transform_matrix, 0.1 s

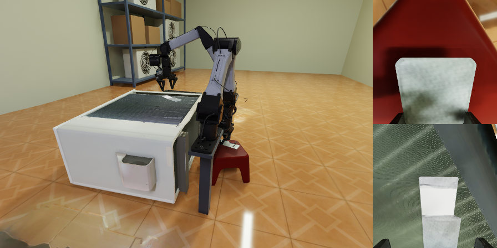R 397 -210 392, -2 0 -100, -45 -89 1, 77. L -17 3 187, 0 1 -100, -24 -97 -1, 55. Camera -136 929 664, 31 -87 -39, -94 -33 0
right matrix: 0.892 -0.452 -0.017 0.397 -0.452 -0.892 -0.001 -0.210 -0.015 0.009 -1.000 0.392; gripper: 0.077
left matrix: 0.971 -0.239 0.001 -0.017 -0.239 -0.971 0.006 0.003 -0.001 -0.006 -1.000 0.187; gripper: 0.055

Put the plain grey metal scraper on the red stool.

right matrix: 0.892 -0.452 -0.019 0.397 -0.452 -0.892 -0.001 -0.210 -0.016 0.010 -1.000 0.392; gripper: 0.076
left matrix: 0.972 -0.236 -0.001 -0.018 -0.236 -0.971 0.026 0.007 -0.007 -0.025 -1.000 0.173; gripper: 0.044
